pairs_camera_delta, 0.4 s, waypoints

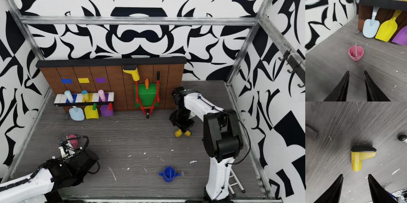R 135 135 931, -3 63 77, 65 60 -47, 58. L -353 223 816, -42 -25 87, 87 -39 31, 36. Camera 870, 2 -63 -78

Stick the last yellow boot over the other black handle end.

R: position x=+0 y=+0 z=+0 grip=+1 | L: position x=-9 y=-7 z=+12 rotation rx=+0.3 ry=-0.8 rz=+1.8 grip=-1
